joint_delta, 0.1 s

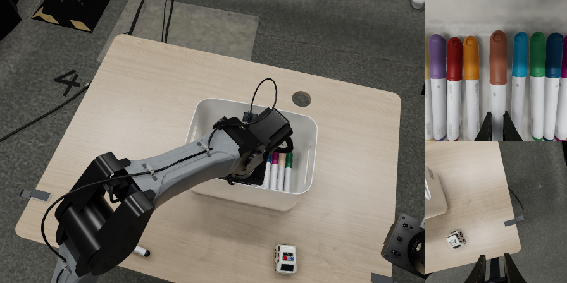R joints -14 72 79 -76 -1 -2, 255 -289 234, 36 -8 -93, -20 -98 1, 22. L joints -35 122 94 -51 -9 -38, 384 -8 39, 24 2 -97, 6 -100 -1, 13. Camera 61 -35 807, 44 12 -89, 27 -96 0

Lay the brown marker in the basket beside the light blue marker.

R500500500500500500499 L503505482525505512487
